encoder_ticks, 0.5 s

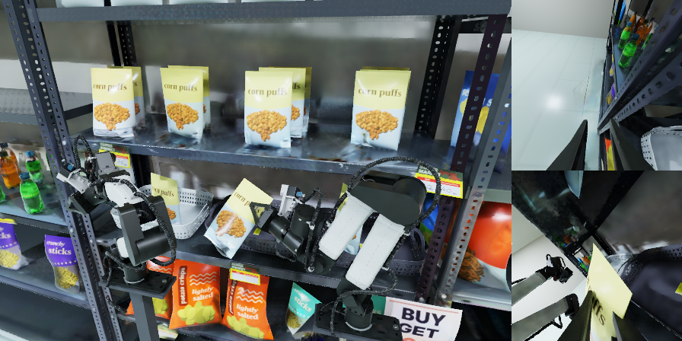R joints 71 75 7 78 15 38, 152 -11 219, 57 81 17, 69 -34 -64, 20. L joints 52 31 29 -31 -34 -25, 63 543 198, -1 89 -45, 100 5 8, 30. Camera -597 -207 675, 89 23 -40, 25 -97 0
2850,2901,2131,2937,2224,2481,20,2641,2405,2383,1697,1663,1761,30

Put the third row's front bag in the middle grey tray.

2607,3086,2279,2991,2221,2559,0,2641,2405,2383,1697,1663,1761,30
